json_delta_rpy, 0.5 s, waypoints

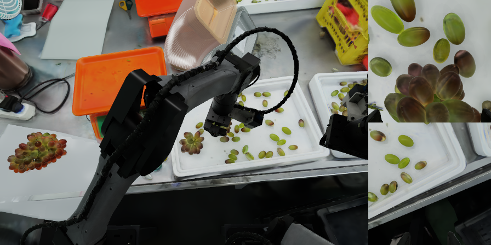R 207 -352 191, 15 -5 -99, -35 -94 -1, 34. L 335 -117 64, -1 1 -100, -93 36 2, 93. Camera 50 -29 654, 43 3 -90, -1 -100 -4

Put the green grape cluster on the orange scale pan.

{"right": {"position": {"x": -0.1, "y": 0.1, "z": 0.1}, "grip": 0.36}, "left": {"position": {"x": 1.0, "y": 0.6, "z": -30.2}, "rotation": {"roll": -0.3, "pitch": -0.3, "yaw": 1.2}}}
